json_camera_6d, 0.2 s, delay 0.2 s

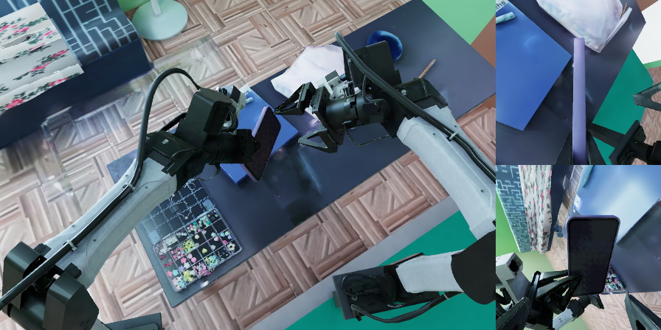R 90 -79 707, -76 13 63, 59 56 59, 91. L 10 -41 741, 59 -7 81, 81 2 -59, 11. Camera 854, 0 -40 -92
{"right": {"position": [0.090, -0.079, 0.707], "rotation": [0.277, -0.821, 0.499, 0.585, 0.556, 0.590], "gripper": 0.091}, "left": {"position": [0.010, -0.041, 0.741], "rotation": [-0.029, -0.997, -0.068, 0.809, 0.016, -0.588], "gripper": 0.011}}

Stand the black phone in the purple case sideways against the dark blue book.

{"right": {"position": [0.117, -0.087, 0.675], "rotation": [0.259, -0.846, 0.467, 0.570, 0.524, 0.633], "gripper": 0.091}, "left": {"position": [0.046, -0.031, 0.799], "rotation": [0.363, -0.894, -0.264, 0.742, 0.448, -0.498], "gripper": 0.000}}
